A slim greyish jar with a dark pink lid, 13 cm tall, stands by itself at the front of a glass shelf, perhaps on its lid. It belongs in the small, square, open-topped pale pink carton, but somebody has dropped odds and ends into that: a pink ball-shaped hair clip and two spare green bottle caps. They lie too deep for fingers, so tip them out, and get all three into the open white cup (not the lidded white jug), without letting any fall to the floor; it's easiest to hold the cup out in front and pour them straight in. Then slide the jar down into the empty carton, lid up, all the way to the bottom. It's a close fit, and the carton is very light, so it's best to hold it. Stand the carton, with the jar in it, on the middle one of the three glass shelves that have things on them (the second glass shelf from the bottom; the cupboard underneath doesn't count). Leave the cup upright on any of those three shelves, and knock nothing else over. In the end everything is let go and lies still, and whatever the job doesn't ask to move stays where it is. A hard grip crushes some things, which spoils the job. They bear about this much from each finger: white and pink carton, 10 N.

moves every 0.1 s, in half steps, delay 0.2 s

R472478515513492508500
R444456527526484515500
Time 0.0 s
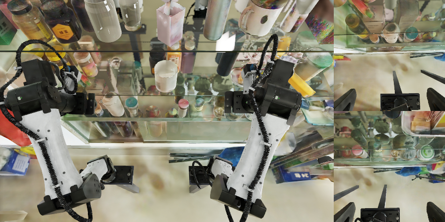C562 R562637332503586551600497499094 L425639331500588547600502498094

R425434537540476519500
R420414542550472523500
R422398540558472522500
R420390540560470522500
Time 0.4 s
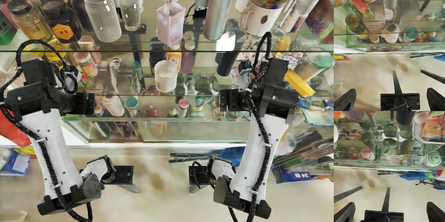C562 R553633336491580559599504510094 L425639331500588547600502498094

R418386538560468522500
R418382538557468524500
R420378538557468524500
R421376536557466524500
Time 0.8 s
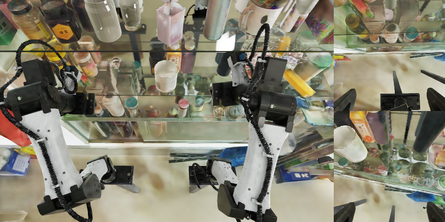C562 R544623341477566571597508524094 L425639331500588547600502498094

R421374536559464524500
R421372536559464524500
R420376542557462524500
R419386550553460525500
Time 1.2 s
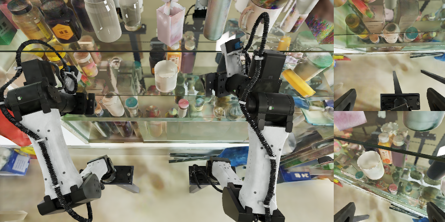C562 R533611347460547579591510541094 L425639331500588547600502498094

R426406559548462522500
R434426560540466519500
R444444555534470515500
R454448540531476512500
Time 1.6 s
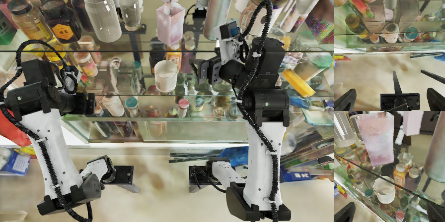C562 R522599356442525577581508558094 L425639331500588547600502498094

R462450525529480512500
R466450516527482510500
R472458516523484509500
R474470517517486506500
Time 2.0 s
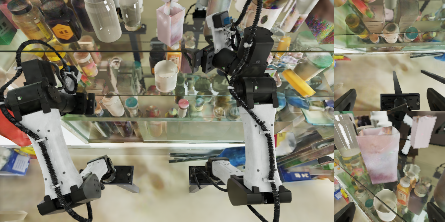C562 R519597361436517575577506564094 L425639331500588547600502498094

R476476515515488506500
R476476513515488506500
R478476511515488506500
R478478511513490506500
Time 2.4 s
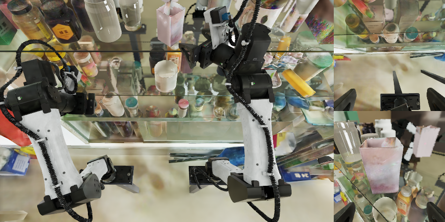C562 R516595365433512573574503567094 L425639331500588547600502498094

R481480506511490506500
R484482502507492505500
R488482498508492503500
R488484498506494503500
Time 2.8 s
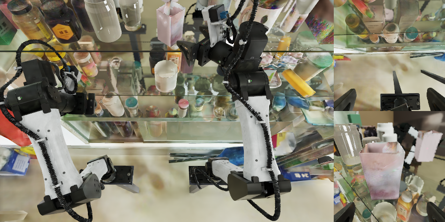C562 R515594366432510573573502568094 L425639331500588547600502498094

R488484496506494503500
R490482497508494503500
R492484497506494503500
R494486497506496503500
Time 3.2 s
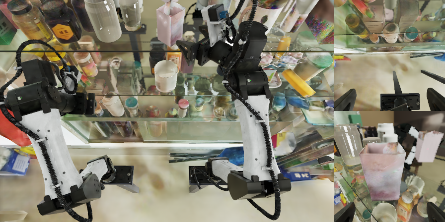C562 R514594366431509572572502569094 L425639331500588547600502498094

R496492498
R498494498
hold
hold
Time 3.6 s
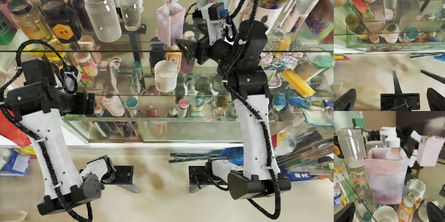C562 R514592366430506571571501570094 L425639331500588547600502498094

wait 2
R483502520
R469502534
R471500539
R478494542500506500500
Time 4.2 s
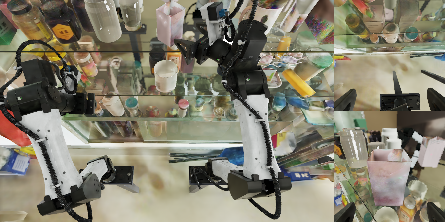C562 R510593367427507568568502573094 L425639331500588547600502498094

R484484532504508501500
R483476526506506501500
R487480525506506501500
R493482525506506501500
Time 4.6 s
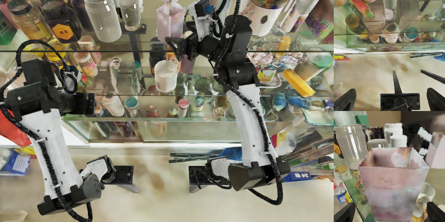C562 R505595371426508566567503574094 L425639331500588547600502498094

R495486522504506501500
R493484519504506501500
R493484519504506501500
R493484519506504501500
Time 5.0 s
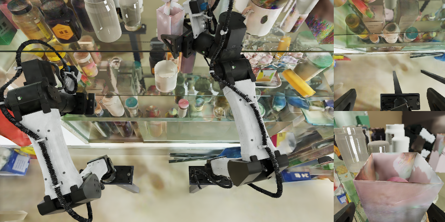C562 R502594374425508565566503575094 L425639331500588547600502498094

R496486518504506501500
R500486516504506501500
R503484510504506501500
R509484509504508501500
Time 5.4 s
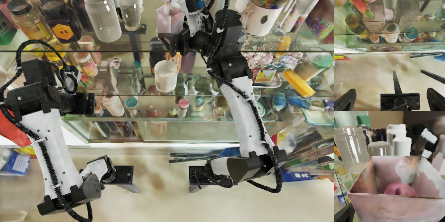C562 R500594375424508565565503576094 L425639331500588547600502498094

R509484509504508501500
R509486509504508501500
R509486509504506501500
R507490509504506501500
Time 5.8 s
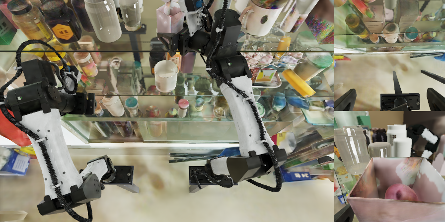C562 R500594375425508565566503575094 L425639331500588547600502498094

R505494507
R503498506
R501500504
hold
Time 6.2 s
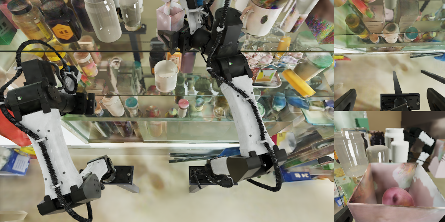C562 R501592376426507567567502574094 L425639331500588547600502498094

hold
hold
hold
R500500498500500500465
R500500498500500500465
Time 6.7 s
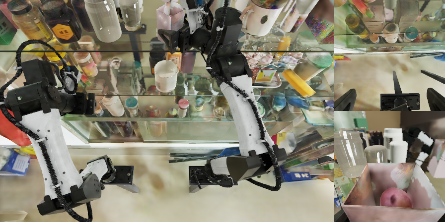C562 R501592376426507567568501574086 L425639331500588547600502498094

R500500498500498500481
hold
hold
hold
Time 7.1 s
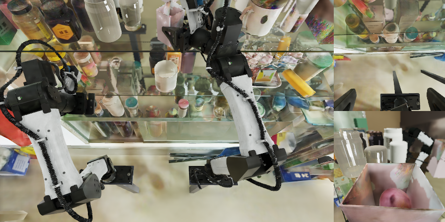C562 R501592376426507567568501574061 L425639331500588547600502498094

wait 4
R507486495502502496500
R513470492503506494500
R522460467508516487500
R531464446509524481500
R533486446505526478500
R534496426505526474500
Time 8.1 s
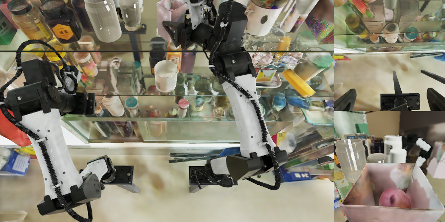C562 R502586374429505570570497571061 L425639331500588547600502498094

R539502414508526471500
R543512405508528469500
R540518428504524472500
R540548441498524467500
